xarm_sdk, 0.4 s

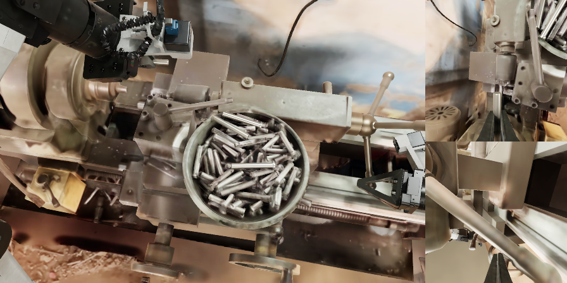R 246 -278 83, 27 90 -34, 6 -37 -93, 0. L 363 108 296, 27 -41 -87, -95 5 -32, 8. Camera 59 0 713, 39 2 -92, 3 -100 -1
right.set_servo_cartesian([245.9, -277.9, 83.1, -110.3, -8.8, -13.3])
right.set_gripper_position(0)
left.set_servo_cartesian([362.9, 108.1, 295.9, -160.1, -21.9, -100.9])
left.set_gripper_position(68)

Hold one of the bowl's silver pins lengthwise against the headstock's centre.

right.set_servo_cartesian([245.9, -277.9, 83.1, -110.3, -8.7, -13.3])
left.set_servo_cartesian([380.9, 132.4, 229.8, -165.6, -22.5, -103.9])
left.set_gripper_position(8)
